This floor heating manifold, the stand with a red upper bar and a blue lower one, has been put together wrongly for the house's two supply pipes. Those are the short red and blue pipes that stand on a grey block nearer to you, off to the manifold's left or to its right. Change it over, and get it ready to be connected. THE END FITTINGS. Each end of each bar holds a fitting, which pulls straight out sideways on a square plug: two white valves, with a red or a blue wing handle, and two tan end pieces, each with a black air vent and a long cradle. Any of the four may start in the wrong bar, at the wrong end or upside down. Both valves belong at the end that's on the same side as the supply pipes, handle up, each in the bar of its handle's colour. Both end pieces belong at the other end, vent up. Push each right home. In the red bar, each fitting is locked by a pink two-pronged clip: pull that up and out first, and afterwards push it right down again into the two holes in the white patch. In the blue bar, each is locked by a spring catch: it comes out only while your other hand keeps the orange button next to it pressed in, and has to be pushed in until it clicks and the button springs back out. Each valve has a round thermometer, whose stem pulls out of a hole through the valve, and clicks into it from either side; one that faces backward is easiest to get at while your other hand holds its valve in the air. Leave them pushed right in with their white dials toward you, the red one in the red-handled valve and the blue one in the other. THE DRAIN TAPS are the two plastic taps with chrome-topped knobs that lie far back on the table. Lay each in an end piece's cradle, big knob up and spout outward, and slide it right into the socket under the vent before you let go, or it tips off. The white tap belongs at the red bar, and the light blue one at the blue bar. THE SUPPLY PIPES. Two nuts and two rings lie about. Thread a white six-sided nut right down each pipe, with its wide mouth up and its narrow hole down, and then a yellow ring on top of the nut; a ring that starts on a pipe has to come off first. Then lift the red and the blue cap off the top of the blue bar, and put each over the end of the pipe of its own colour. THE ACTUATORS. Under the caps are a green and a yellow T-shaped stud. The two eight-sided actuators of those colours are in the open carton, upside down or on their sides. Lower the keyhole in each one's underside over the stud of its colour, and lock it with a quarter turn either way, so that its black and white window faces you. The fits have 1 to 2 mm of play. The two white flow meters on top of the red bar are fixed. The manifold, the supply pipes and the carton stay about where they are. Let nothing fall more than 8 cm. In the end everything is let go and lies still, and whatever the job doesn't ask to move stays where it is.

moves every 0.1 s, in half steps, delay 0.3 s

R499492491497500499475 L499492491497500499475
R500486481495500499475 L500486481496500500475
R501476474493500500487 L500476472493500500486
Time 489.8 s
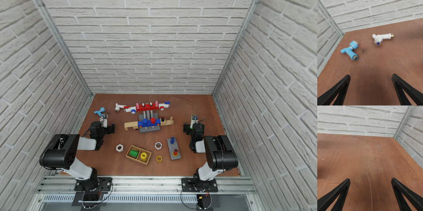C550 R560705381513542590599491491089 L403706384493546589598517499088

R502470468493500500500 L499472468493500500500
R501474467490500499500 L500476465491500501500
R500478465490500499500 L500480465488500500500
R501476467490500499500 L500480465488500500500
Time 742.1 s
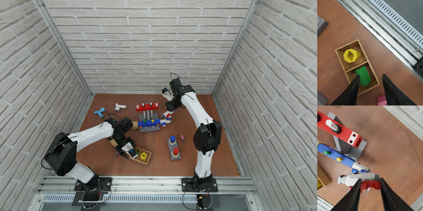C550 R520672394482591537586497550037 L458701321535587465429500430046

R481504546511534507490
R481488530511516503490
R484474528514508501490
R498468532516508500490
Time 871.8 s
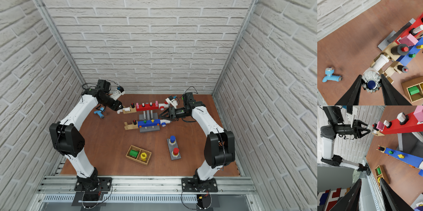C550 R501661364406535500532587536038 L433673395531586539580498440038

hold
L503500498
L507498496
L504498495
L504498495
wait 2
L505498497
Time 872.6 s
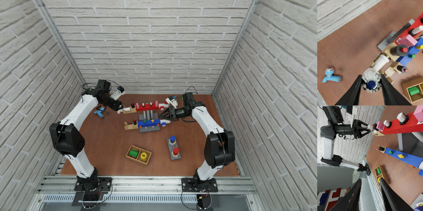C550 R501661364406535500532587536038 L434673395532586539580498440038

L511498498
L513500499501500497490
L514500501
L508502502
L505502501
L504502500
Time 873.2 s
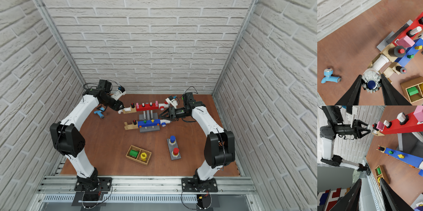C550 R501661364406535500532587536038 L435673395532586539580498440038

L504502500
L503502501
L503502501
hold
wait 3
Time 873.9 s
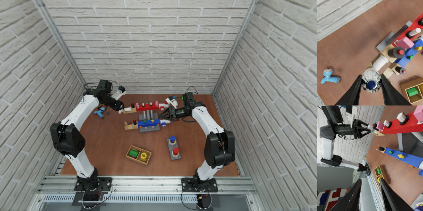C550 R501661364406535500532587536038 L436673395532586540580498440038

hold
L505500501501502495490
L511500503502500492490
L513500502502500492490
L510502501
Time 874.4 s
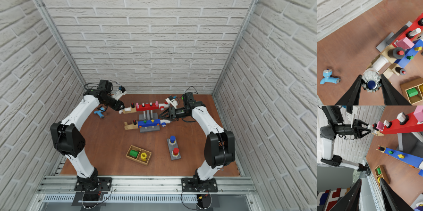C550 R501661364406535500532587536038 L436673395533586540580498440038

L507500500
L507500500
L505500501
L505500501
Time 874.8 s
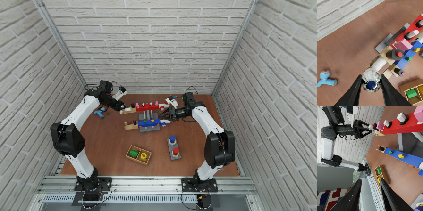C550 R501661364406535500532587536038 L437674395535585540580496440038

L505500501
L507500500
L505500501
L505500501
L505500501
L505500501
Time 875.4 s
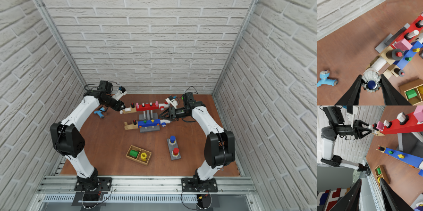C550 R501661364406535500532587536038 L437674395535585540580496440038

L505500501
L505500501
L505500501
L505500501499502498519
L505500501499502498519
L505500501499502498518
L492506495
L481510493493498504500
L481510493493498504500
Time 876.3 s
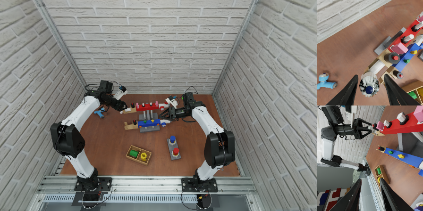C550 R501661364406535500532587536038 L441672396538582542579495438055

L481508493494498506500
L484504493496498505500
L491502496
L487484487498500504500
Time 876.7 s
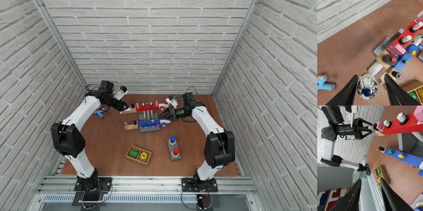C550 R501661364406535500532587536038 L440673396538583541579494439056

L479466477
L471448464498502504500
L467434452495502503500
L440438452496484500500
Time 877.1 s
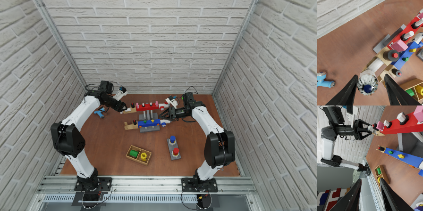C550 R501661364406535500532587536038 L438673394537585538579493440056

L415446456499466498500
L385486483501434497500
L367524512502410496500
L370562548506396494500
